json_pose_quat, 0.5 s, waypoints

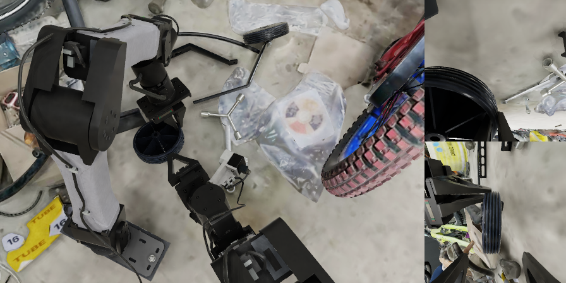R 185 141 112, 43 78 -46, -23 -40 -89, 63. L 273 197 86, -23 -39 -89, 87 -49 -2, 8. Camera 90 17 851, 23 11 -97, 45 -89 0
{"right": {"position": [0.185, 0.141, 0.112], "rotation": [0.502, -0.828, 0.217, -0.126], "gripper": 0.063}, "left": {"position": [0.273, 0.197, 0.086], "rotation": [0.111, 0.837, 0.495, -0.204], "gripper": 0.008}}

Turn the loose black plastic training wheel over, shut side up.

{"right": {"position": [0.205, 0.177, 0.097], "rotation": [0.505, -0.826, 0.216, -0.127], "gripper": 0.064}, "left": {"gripper": 0.000}}
